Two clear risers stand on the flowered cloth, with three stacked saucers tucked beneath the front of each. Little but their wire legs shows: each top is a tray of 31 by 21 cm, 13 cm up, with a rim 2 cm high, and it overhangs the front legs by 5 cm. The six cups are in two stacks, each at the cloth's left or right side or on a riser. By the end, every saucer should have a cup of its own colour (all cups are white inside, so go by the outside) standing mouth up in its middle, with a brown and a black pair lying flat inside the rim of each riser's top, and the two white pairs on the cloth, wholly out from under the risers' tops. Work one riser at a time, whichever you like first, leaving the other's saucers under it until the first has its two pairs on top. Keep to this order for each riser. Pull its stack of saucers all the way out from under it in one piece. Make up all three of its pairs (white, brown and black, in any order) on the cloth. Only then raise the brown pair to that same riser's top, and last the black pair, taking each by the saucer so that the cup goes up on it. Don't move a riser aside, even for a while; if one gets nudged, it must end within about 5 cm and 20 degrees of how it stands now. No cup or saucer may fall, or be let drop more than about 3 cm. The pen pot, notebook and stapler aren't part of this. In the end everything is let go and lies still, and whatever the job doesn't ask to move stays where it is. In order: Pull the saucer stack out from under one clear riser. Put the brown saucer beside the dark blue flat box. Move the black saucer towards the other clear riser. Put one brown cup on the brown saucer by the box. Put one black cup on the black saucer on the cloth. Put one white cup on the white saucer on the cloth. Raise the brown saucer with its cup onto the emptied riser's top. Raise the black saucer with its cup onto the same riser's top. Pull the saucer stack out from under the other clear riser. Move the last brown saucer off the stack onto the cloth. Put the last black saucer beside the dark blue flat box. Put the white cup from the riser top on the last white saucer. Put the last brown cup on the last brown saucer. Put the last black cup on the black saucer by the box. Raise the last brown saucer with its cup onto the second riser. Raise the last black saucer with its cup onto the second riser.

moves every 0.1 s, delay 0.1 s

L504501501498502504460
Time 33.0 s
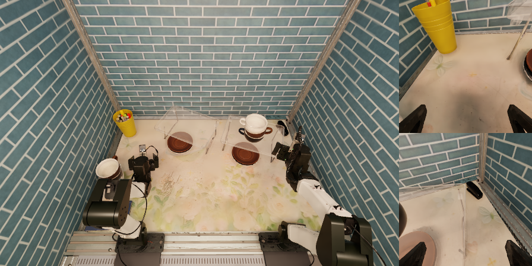C550 R611675381526537589595508468096 L427699380471535589595518524096

L508502503497504508460
L511503504496506511470
L512503505495506514490
L515502507495507517495
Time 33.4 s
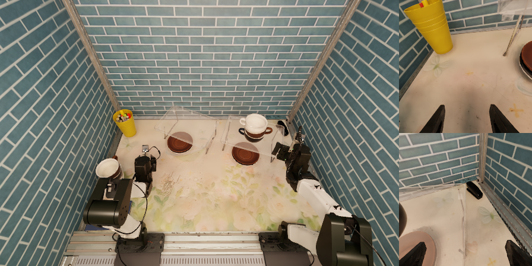C550 R611675381526537589595508468096 L430701380474537589595525518048

L519500510494509520500
L522500512494510522500
L523500512494510523500
L522502510494510524500
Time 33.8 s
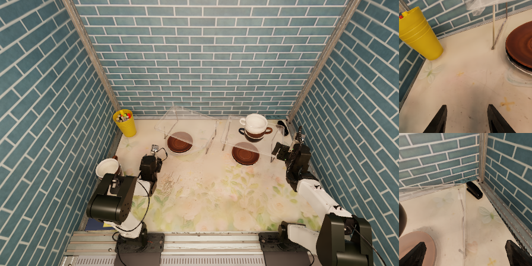C550 R611675381526537589595508468096 L439702383478538590590543504047

L522502509494510524500
L522502508495510525500
L522502508495510525500
L523502507495510525500
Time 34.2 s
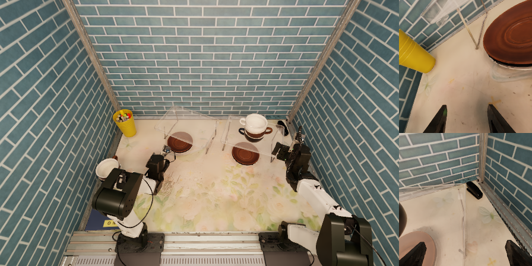C550 R611675381526537589595508468096 L446704384481539590580559491047

L523500507496510524500
L523500507496510524500
L523502506496510525500
L523503504496510525500
